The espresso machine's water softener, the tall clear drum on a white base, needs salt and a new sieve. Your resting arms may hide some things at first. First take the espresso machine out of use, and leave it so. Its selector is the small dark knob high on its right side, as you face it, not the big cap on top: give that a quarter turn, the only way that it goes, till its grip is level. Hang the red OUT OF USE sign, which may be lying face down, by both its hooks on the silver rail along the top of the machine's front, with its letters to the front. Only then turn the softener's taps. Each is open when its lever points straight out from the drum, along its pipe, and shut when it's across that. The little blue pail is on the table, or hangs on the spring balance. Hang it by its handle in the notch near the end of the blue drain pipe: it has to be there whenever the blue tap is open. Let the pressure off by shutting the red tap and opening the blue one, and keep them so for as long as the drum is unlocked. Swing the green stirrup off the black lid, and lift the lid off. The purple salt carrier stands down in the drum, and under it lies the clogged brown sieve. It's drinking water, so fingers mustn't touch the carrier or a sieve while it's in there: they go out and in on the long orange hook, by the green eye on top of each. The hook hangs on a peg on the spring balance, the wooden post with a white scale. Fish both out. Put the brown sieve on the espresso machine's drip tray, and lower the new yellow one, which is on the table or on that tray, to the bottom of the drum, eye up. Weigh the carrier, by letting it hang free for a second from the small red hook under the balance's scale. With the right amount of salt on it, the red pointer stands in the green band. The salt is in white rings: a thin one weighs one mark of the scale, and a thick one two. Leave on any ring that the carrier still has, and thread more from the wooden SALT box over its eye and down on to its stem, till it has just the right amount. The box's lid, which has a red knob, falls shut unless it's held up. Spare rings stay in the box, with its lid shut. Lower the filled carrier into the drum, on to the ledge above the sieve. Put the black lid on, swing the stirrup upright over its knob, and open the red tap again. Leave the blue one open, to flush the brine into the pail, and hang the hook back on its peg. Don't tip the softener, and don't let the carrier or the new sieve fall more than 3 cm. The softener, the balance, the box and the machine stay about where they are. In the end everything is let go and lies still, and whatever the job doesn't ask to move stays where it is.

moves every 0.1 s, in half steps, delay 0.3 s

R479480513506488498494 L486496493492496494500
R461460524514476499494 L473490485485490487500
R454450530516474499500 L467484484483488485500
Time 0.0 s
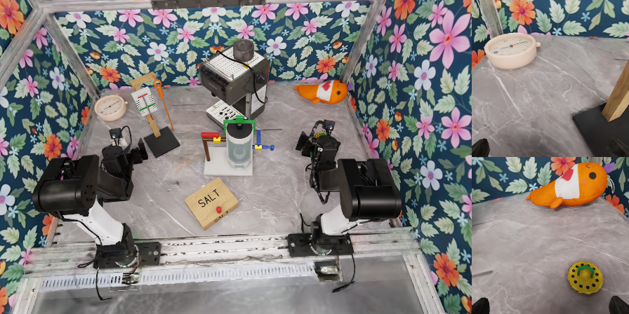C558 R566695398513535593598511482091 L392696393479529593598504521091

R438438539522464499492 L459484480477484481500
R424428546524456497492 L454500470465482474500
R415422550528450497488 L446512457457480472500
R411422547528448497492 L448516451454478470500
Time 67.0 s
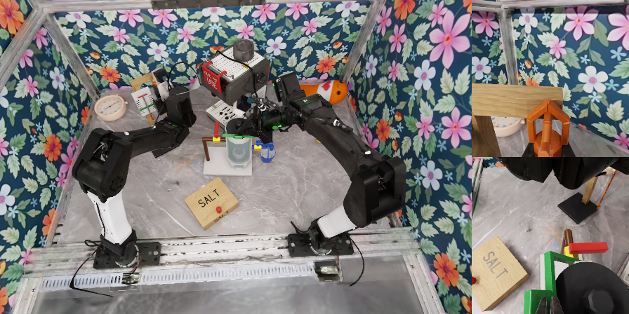C558 R494657373418557508508498600000 L426653421438499578578500562017

R499514482 L504498494500502500490
R501514484 L509496490
R501512484 L509496488
R501512486498500500500 L511496487500504500490
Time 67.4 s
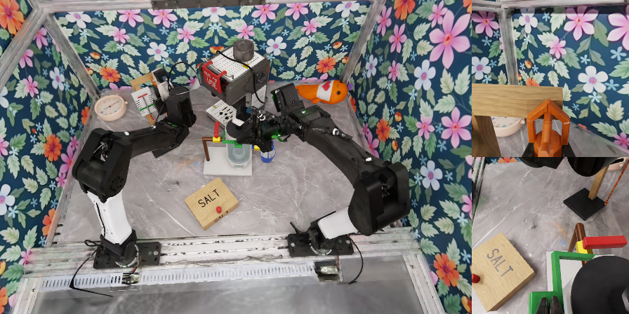C558 R494662369418557507508499600000 L426653421438499578578500562017

R501508490496500500500 L513496485
R503508490 L515498485500504500490
R503508490 L517498483500506500490
R503508490 L519496481
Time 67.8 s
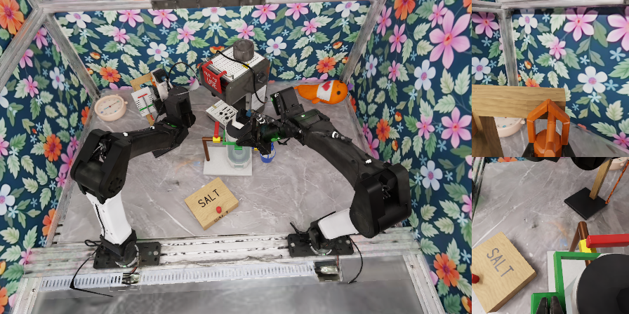C558 R494664368418557508508498600000 L426652420438499579579500562017

R503508490 L517496485
R501508490 L513496491
R501506490 L508498494
R500500492 L508498494
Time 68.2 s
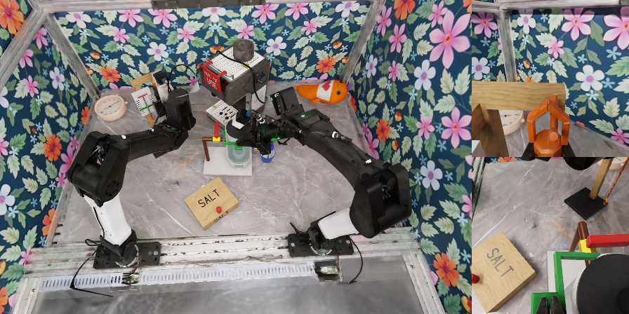C558 R494664368418557508508498600000 L427652418440499580580500560017

R500496494 L508498494
R500494496 L508498494
R500496496 L506498494
R500496498 L504498496
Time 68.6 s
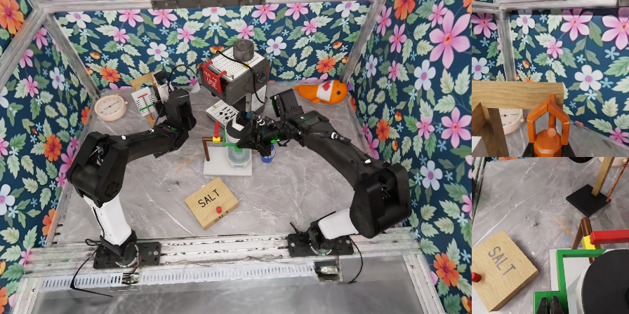C558 R494665368418557507508500600000 L427652418440499580580500560017

hold
hold
hold
R500504498 L506498492498502500490
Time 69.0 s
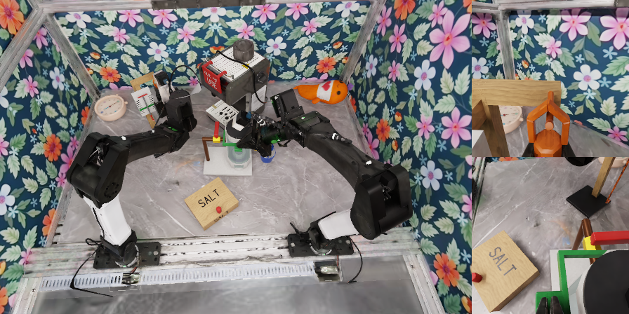C558 R494665367418557507508500600000 L428652417441499581581500559017

R500508498502500500500 L511498487498504502490
R500502498 L518494469
R500492502502498504500 L520490459496498502490
R502472506 L528478453498494500490
R506452508500498502500 L532468454500492498490
R513428525500506494500 L524474463500490498490
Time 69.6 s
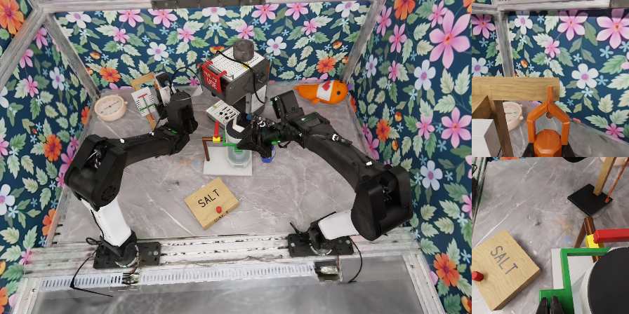C558 R494666366418557507508500600000 L430651414442499582582500558017

R520418541499516486500 L513480475500488498490
R526440545495520482500 L503484488500488498490
R535468550491524476514 L498486496502492498490
R541486552485528471510 L500488500502496496490
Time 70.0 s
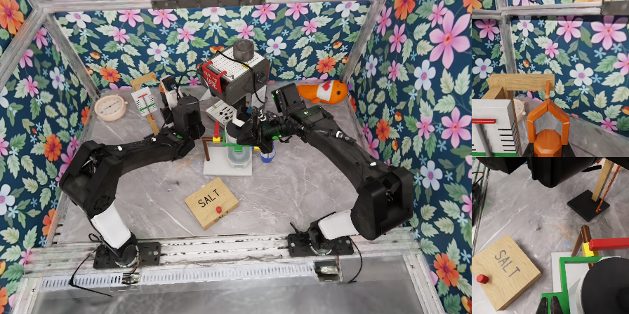C558 R494657367418557507508500600000 L436647407441500581581501559017

R539502556488530469524 L502488502
R537514554489528471516 L502488502
R523536551493524476525 L502486504504498496490
R509548557497522478516 L502486504506498496490
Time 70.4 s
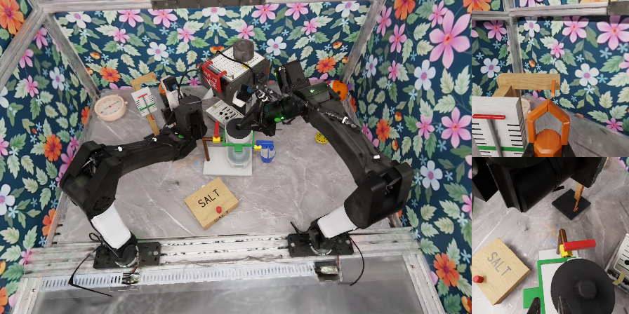C558 R497647374424563514517499599014 L436647405438500579579502562017

R492560548499516484509 L502488504504500496490
R478568539499510490500 L502494502
R470564531500506494500 L502498502
R470554532502506496500
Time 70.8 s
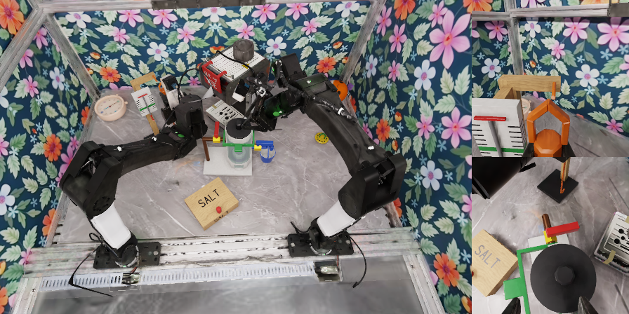C558 R499650379432571517526501597042 L436646405438500578578502562017

R480530533506506498500
R488516529506506498500
R497510526506504498500
R497510522
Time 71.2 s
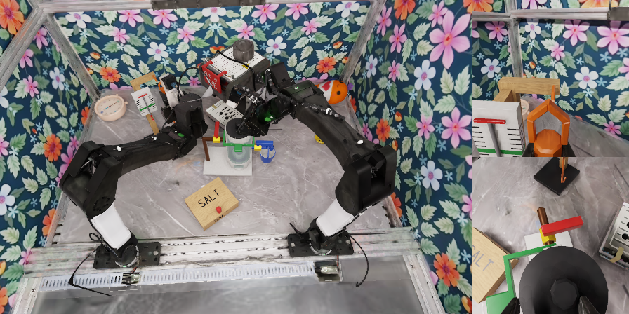C558 R495660381435574517528503596043 L436645405438499578578500562017

R499512520
R499512520
R499510516
R499506512
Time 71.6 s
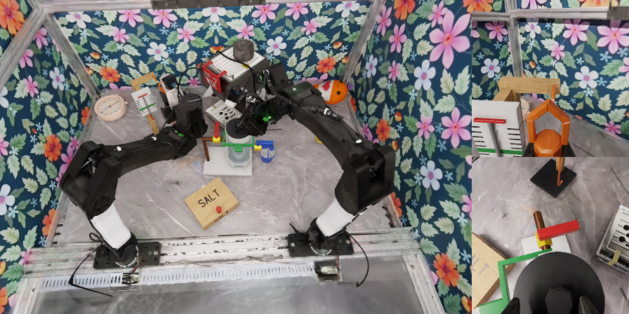C558 R495660382435574519529501596043 L436645405438500578578500562017

R500500506502502500464
R500498504502500500464
R500498500500500500482
R500498500500500500487
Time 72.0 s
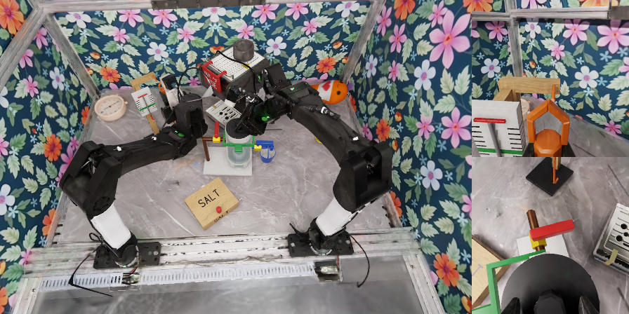C558 R494661384436574520530500595034 L436645405438500578578500562017

R500498500500500500487
R500498500500500500487
hold
hold
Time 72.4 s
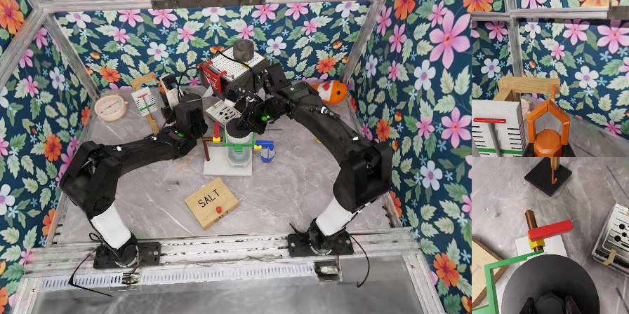C558 R494661384436574520530500595021 L436645405438500578578500562017

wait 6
R500492500
R500484500
R500464498
R502448496
R523438487504498504490
R543440476504496504490
R544456472500496504490
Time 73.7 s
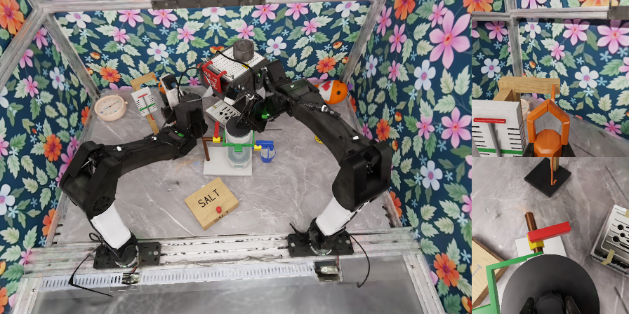C558 R494658385436574521530500595021 L436645405438500578578500562017

R556466465500496504490
R554474459502494506490
R554486457500492506490
R544496458498492504490
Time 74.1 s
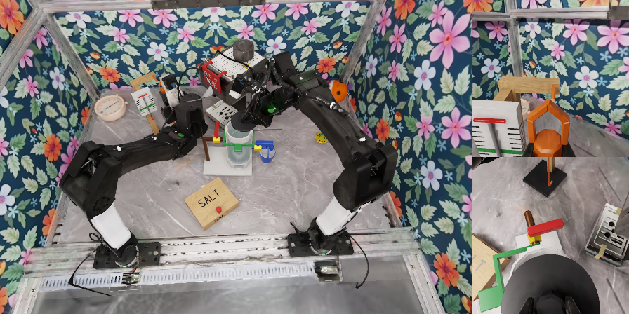C558 R499653384437575521532499595021 L436645405438500578578500562017

R534502466496492504490
R528504471496492502490
R527502475498494502490
R523500477500494504490
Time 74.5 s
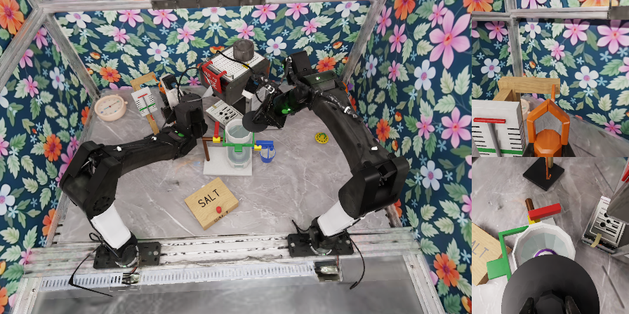C558 R508651382437575522532499595021 L436645405438500578578500562017

R519498477500496504490
R517494475500496504490
R515492475500494506490
R517492475500494506490
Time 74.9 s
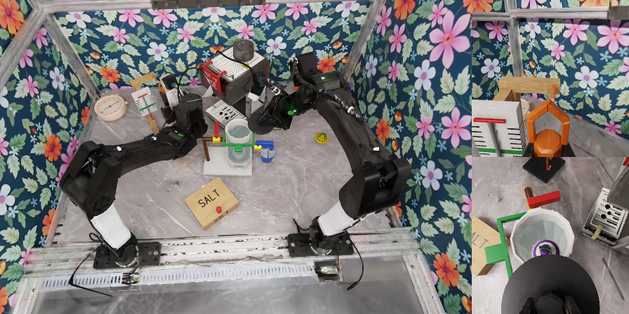C558 R512652381438576521532500595021 L436645405438500578578500562017

R513492475500494506490
R505494476500494506490
R499494476500494506490
R499494478500496506490
